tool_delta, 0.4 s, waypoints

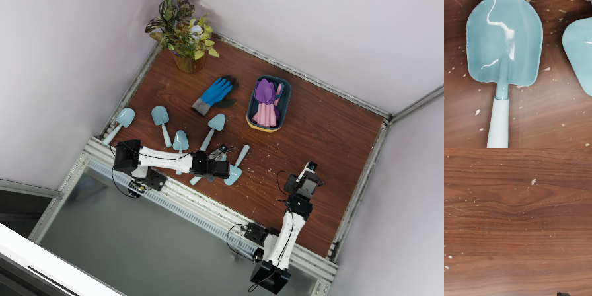R 315 1330 169, 23 87 44, 88 1 -47, 52. L -48 1376 231, 12 98 16, 75 2 -66, 44. Camera 1482, 0 97 23, 100 0 0

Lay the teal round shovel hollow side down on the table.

R500500500500500500501 L455474471497497510505
